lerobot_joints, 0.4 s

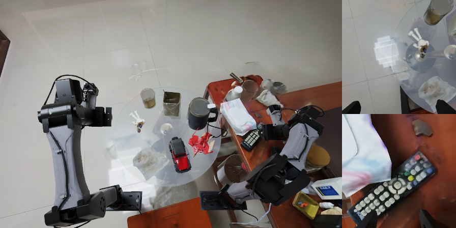R joints -45 92 80 -65 -17 -46, 273 -439 156, 36 6 -93, 6 -100 -5, 53. L joints 12 78 99 -85 7 11, 276 283 299, 44 -1 -90, 0 -100 1, 92. Camera -41 16 898, 48 -2 -87, -1 -100 2
{"right_j1.pos": -45.1, "right_j2.pos": 91.8, "right_j3.pos": 79.8, "right_j4.pos": -64.8, "right_j5.pos": -16.9, "right_j6.pos": -46.2, "right_grip.pos": 58, "left_j1.pos": 12.4, "left_j2.pos": 77.5, "left_j3.pos": 99.1, "left_j4.pos": -85.1, "left_j5.pos": 6.8, "left_j6.pos": 10.6, "left_grip.pos": 100}

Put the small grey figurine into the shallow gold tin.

{"right_j1.pos": -37.5, "right_j2.pos": 111.8, "right_j3.pos": 106.4, "right_j4.pos": -81.3, "right_j5.pos": -10.0, "right_j6.pos": -48.5, "right_grip.pos": 58, "left_j1.pos": 12.4, "left_j2.pos": 77.5, "left_j3.pos": 99.1, "left_j4.pos": -85.1, "left_j5.pos": 6.8, "left_j6.pos": 10.6, "left_grip.pos": 100}
